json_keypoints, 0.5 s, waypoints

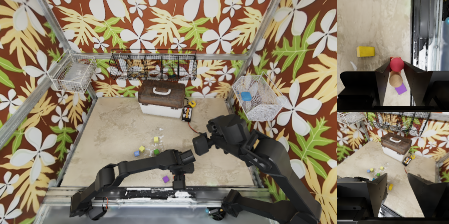R 217 -210 387, 70 34 -63, 43 -90 -1, 47. L 146 -132 57, -1 -29 -96, -100 0 0, 27. Camera -76 -59 881, 63 0 -78, 0 -100 0
{"right": {"points": [133.6, -250.9, 463.2, 202.8, -180.2, 387.6, 231.7, -240.5, 387.3]}, "left": {"points": [146.9, -96.4, 171.4, 123.0, -131.4, 56.8, 169.7, -131.6, 56.6]}}

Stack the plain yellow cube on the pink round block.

{"right": {"points": [133.7, -250.9, 463.2, 203.0, -180.3, 387.5, 231.7, -240.4, 387.1]}, "left": {"points": [147.7, -96.3, 184.9, 113.7, -131.3, 70.3, 180.4, -131.7, 70.1]}}
